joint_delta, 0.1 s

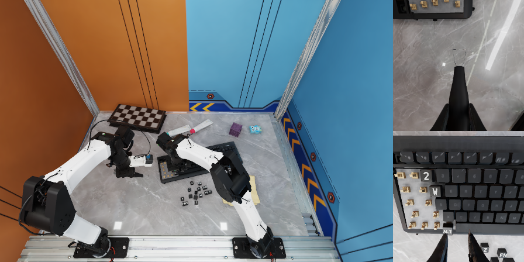R joints 47 126 106 -61 4 31, 321 25 57, 14 4 -99, 26 -97 0, 26. L joints -15 87 70 -68 5 61, 265 221 121, 2 -8 -100, -97 -23 0, 23. Camera -124 -59 885, 64 0 -77, 0 -100 0

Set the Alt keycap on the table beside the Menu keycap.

R515507509506511521499 L500493502498500500477
